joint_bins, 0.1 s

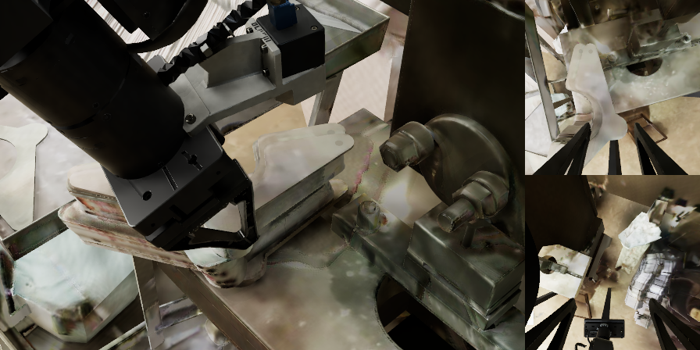R joints -12 78 99 -84 -6 -11, 279 -352 303, 47 1 -88, 1 -100 -1, 93. L joints -33 73 46 -33 2 2, 257 140 99, 41 -29 -86, -58 -82 0, 57. Camera -26 -47 460, 62 34 -70, 49 -87 0

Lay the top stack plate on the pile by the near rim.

128 128 128 128 128 128 255 128 128 128 128 128 128 156
